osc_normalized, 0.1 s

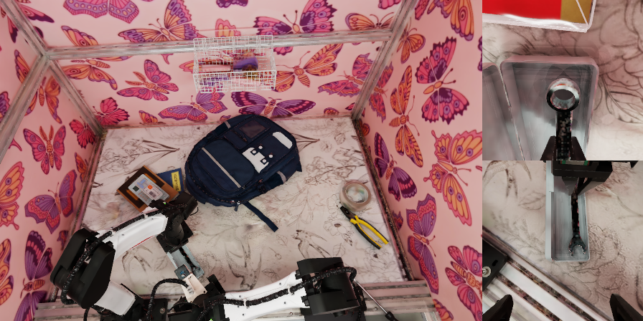R 42 103 101, 53 35 -77, 55 -83 0, 86. L 197 178 25, -5 7 -100, 57 -82 -9, 12. Camera -96 -45 983, 54 -1 -84, -5 -100 -3

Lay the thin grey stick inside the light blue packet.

[0.000, 0.000, 0.000, 0.000, 0.000, 0.000, -0.84, 0.000, -0.003, 0.000, 0.000, 0.000, 0.000, 0.89]
